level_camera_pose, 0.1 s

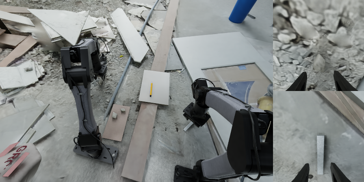R 271 680 315, 7 100 5, 66 -1 -75, 40. L -231 683 604, 0 100 -2, 97 0 -24, 49. Camera 709, -1 80 59, 100 1 0
R568670329507600505566499425040 L442671401500600498597500476049

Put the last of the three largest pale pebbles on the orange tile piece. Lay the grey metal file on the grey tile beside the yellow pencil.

R567670329506600505565500424040 L442671401500600498597500477050
